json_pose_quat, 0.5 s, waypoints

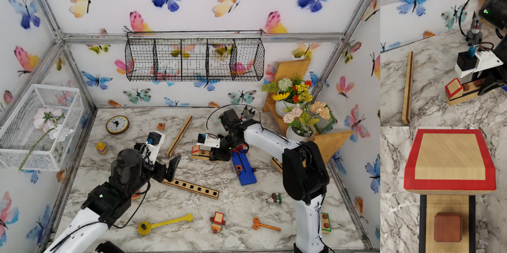R 399 -33 69, 9 48 -87, 99 -17 0, 31. L 283 138 272, 82 -48 -32, -51 -86 -1, 94. Camera -120 62 867, 65 0 -76, -1 -100 0
{"right": {"position": [0.399, -0.033, 0.069], "rotation": [0.161, -0.740, -0.623, -0.194], "gripper": 0.031}, "left": {"position": [0.283, 0.138, 0.272], "rotation": [0.149, 0.784, -0.217, 0.562], "gripper": 0.094}}

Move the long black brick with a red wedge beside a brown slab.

{"right": {"position": [0.341, -0.047, 0.047], "rotation": [0.177, -0.686, -0.683, -0.180], "gripper": 0.016}}
